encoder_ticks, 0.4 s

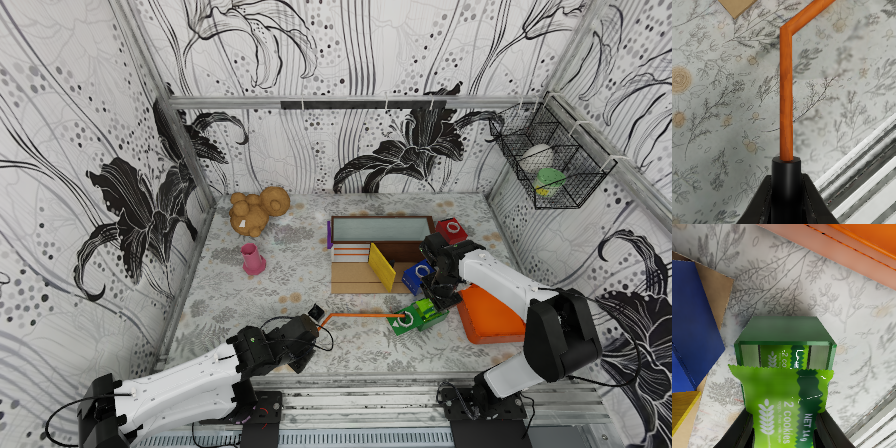R joints 21 88 61 -63 0 88, 238 -215 90, 0 0 -100, -92 -39 0, 40. L joints -62 47 30 -47 -10 -17, 125 148 92, 38 -29 -88, -66 -75 -4, 17. Camera -146 69 908, 64 -1 -77, -2 -100 0
2287,3048,2738,1329,2044,3047,40,1347,2582,2391,1514,1933,1852,17

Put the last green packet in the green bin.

2284,3056,2722,1361,2043,3044,38,1347,2582,2391,1514,1933,1852,0
